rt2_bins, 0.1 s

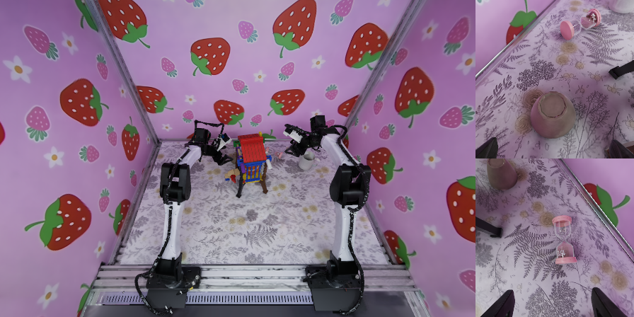R 555 -210 157, 43 52 -74, 84 -54 10, 65. L 575 116 89, 35 -74 -57, -91 -42 -1, 94. Camera -124 55 882, 64 0 -77, 0 -100 -1

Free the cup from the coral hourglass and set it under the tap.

0 133 129 121 123 126 129 77 128 128 128 128 128 128 1
